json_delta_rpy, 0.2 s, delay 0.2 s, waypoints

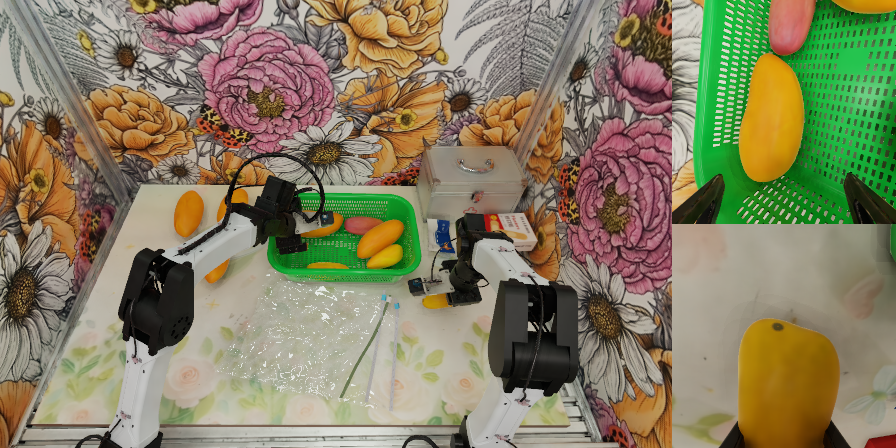R 348 -334 56, 16 2 -99, 98 10 16, 43. L 522 27 104, 57 -33 -75, -82 -13 -56, 88. Camera -136 -47 878, 65 -2 -76, -1 -100 1

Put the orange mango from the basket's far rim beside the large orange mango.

{"right": {"position": {"x": -14.2, "y": -15.8, "z": -14.0}, "rotation": {"roll": -2.3, "pitch": 7.8, "yaw": -2.1}, "grip": 0.00}, "left": {"position": {"x": 12.7, "y": -3.6, "z": -4.8}, "rotation": {"roll": 0.1, "pitch": -2.3, "yaw": -0.9}, "grip": 0.92}}
